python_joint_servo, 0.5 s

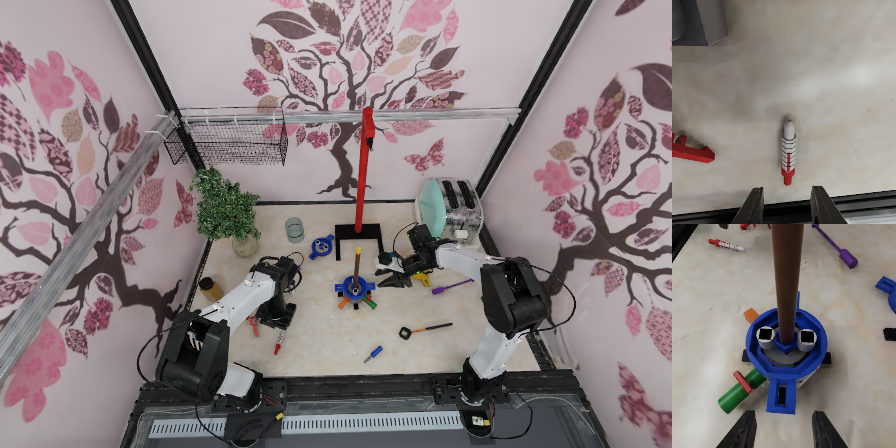R joints 16 104 63 -35 -51 -71, 304 -87 100, -4 80 -60, 100 6 0, 35. L joints -21 82 50 -67 1 -5, 174 234 67, -15 5 -99, -27 -96 -1, 29. Camera -127 63 894, 65 -1 -76, -3 -100 -1
right.servo_j([0.280, 1.809, 1.097, -0.611, -0.892, -1.241])
right.gripper.move(0.035)
left.servo_j([-0.375, 1.438, 0.873, -1.163, 0.023, -0.087])
left.gripper.move(0.029)

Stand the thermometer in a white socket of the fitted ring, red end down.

right.gripper.move(0.036)
left.servo_j([-0.376, 1.492, 0.758, -0.966, 0.030, -0.087])
